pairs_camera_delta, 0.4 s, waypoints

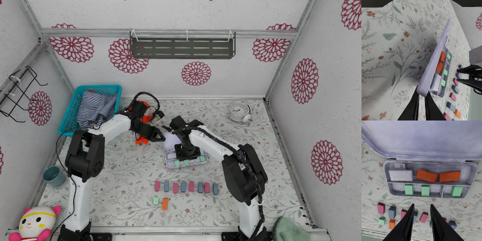R 22 171 901, -7 56 82, 98 -11 16, 31. L -88 90 972, 72 43 55, 54 15 -83, 11. Camera 875, 0 -63 -78

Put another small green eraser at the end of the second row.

R: position x=+4 y=+22 z=+41 rotation rx=+2.9 ry=+0.0 rz=-2.4 grip=+1 | L: grip=-5
